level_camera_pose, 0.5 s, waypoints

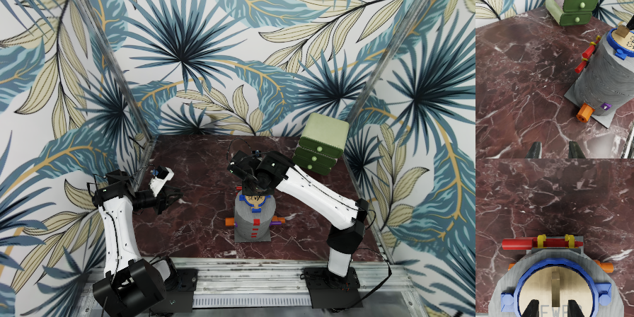R 74 628 353, -1 93 38, 100 0 2, 21. L -202 637 335, 74 50 46, 61 -19 -77, 20. Camera 890, 1 79 61, 100 -2 0
R519657338499593538600500502021 L450659334574550546561481423020

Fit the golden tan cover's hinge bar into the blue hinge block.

R519660339499593537600500502021 L450659334574549546561481423021
